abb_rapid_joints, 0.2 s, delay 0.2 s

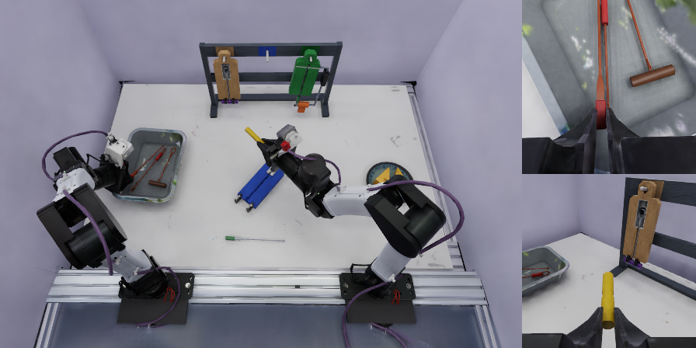R joints 42 96 38 64 0 -3, 352 12 188, 75 66 8, 66 -75 3, 13. L joints 38 89 50 -26 42 59, 307 422 61, 64 -34 -69, -50 -87 -3, 10. Camera -148 8 966, 46 1 -89, 0 -100 -1
T_ROB_R: MoveAbsJ [42.0,96.0,37.8,63.6,0.4,-2.6], vmax, fine, tool0;
T_ROB_R: g_MoveTo 13.2;
T_ROB_L: MoveAbsJ [37.9,89.1,49.7,-25.8,41.7,58.7], vmax, fine, tool0;
T_ROB_L: g_MoveTo 9.8;

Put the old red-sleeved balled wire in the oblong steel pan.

T_ROB_R: MoveAbsJ [42.0,96.0,37.8,63.5,0.4,-2.6], vmax, fine, tool0;
T_ROB_R: g_MoveTo 0.0;
T_ROB_L: MoveAbsJ [38.0,89.1,49.5,-27.5,41.8,58.5], vmax, fine, tool0;
T_ROB_L: g_MoveTo 0.0;
